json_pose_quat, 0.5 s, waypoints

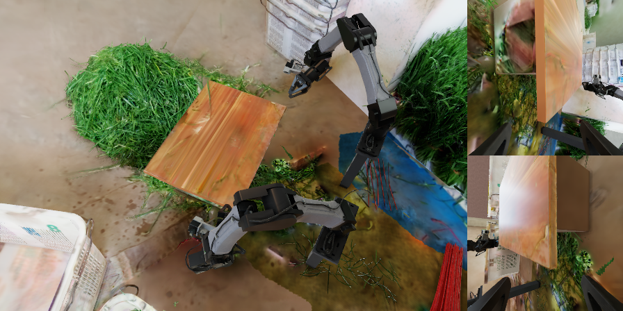R 376 -322 321, 40 78 -48, 7 -55 -83, 80. L 340 326 329, 46 -77 -45, 2 -50 87, 80. Camera 102 691 1365, 27 -48 -83, -87 -49 0
{"right": {"position": [0.376, -0.322, 0.321], "rotation": [0.470, -0.858, 0.067, -0.197], "gripper": 0.080}, "left": {"position": [0.340, 0.326, 0.329], "rotation": [0.484, 0.843, 0.128, 0.197], "gripper": 0.080}}

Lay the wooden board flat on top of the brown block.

{"done": true}
